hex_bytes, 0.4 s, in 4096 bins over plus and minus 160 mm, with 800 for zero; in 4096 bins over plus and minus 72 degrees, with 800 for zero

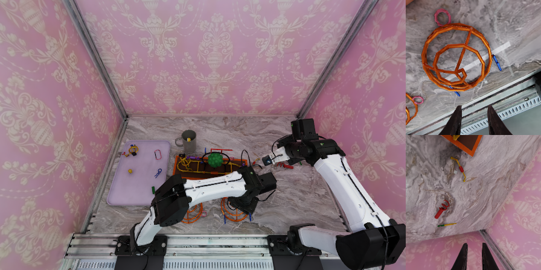R 327 642 434, -3 83 55, -41 -51 75, 18. L 152 773 241, 5 100 -3, 85 -6 -52, 31. Camera 882, 0 78 63, 100 0 0

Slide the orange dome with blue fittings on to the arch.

80A7F67FC8038067FBD3083687A92E83E82380DAF0
